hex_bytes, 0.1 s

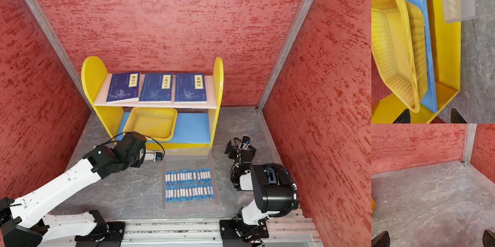R 275 772 494, 20 23 95, 98 5 -21, 93. L -200 644 388, 6 72 69, -10 69 -72, 41. Camera 887, -1 77 63, 100 1 0

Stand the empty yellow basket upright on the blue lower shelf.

8008008008008008000007FC8068028008008008CE
